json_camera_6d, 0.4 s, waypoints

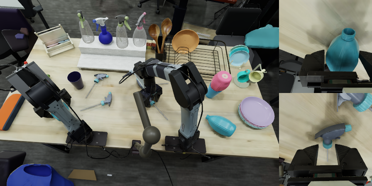R 71 52 916, 12 64 75, 77 -54 33, 48. L -440 88 881, 19 67 72, 74 -58 35, 92. Camera 849, 1 -49 -87
{"right": {"position": [0.071, 0.052, 0.916], "rotation": [-0.624, -0.540, 0.565, 0.771, -0.541, 0.335], "gripper": 0.048}, "left": {"position": [-0.440, 0.088, 0.881], "rotation": [-0.652, -0.466, 0.598, 0.735, -0.582, 0.348], "gripper": 0.092}}

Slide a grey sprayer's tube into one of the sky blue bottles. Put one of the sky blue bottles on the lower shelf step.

{"right": {"position": [0.072, 0.056, 0.925], "rotation": [-0.623, -0.543, 0.563, 0.771, -0.547, 0.326], "gripper": 0.047}, "left": {"position": [-0.431, 0.098, 0.880], "rotation": [-0.648, -0.433, 0.626, 0.730, -0.586, 0.350], "gripper": 0.093}}
